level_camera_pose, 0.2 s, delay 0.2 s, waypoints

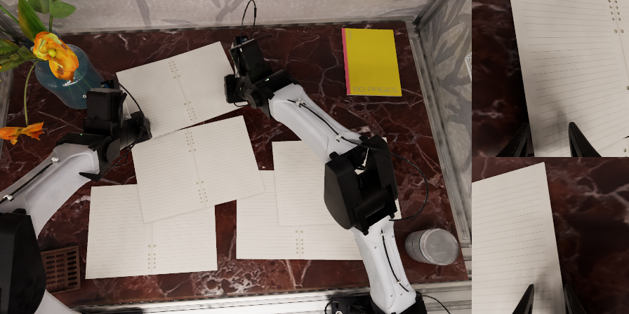R 13 740 408, -28 82 50, 95 19 23, 32. L -228 731 292, 8 84 54, 95 -23 22, 41. Camera 758, 2 96 28, 100 -2 0
R503685352472582550595519523032 L443683323508584554595477522041

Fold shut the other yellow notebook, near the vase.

R498686350467581548594521528044 L445675327510578562590466528040
